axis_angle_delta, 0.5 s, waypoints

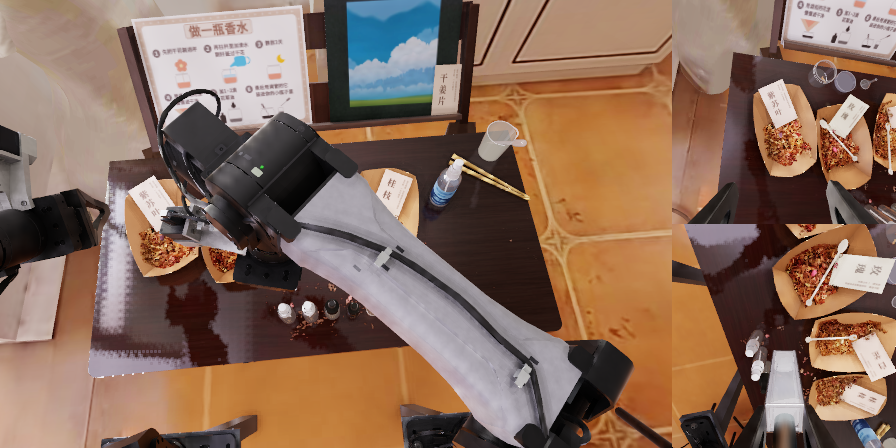R 249 39 215, 8 13 -99, 98 -20 6, 27. L 318 292 212, 56 -10 -82, 9 -98 18, 65. Camera 99 -27 701, 36 -2 -93, -7 -100 0

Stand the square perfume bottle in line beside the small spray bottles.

right position: -4.9 5.7 -9.1; rotation: -0.07 0.04 1.00 14.1; gripper: 1.6
left position: 0.2 2.5 1.0; rotation: 0.88 -0.09 -0.47 11.3; gripper: 6.5
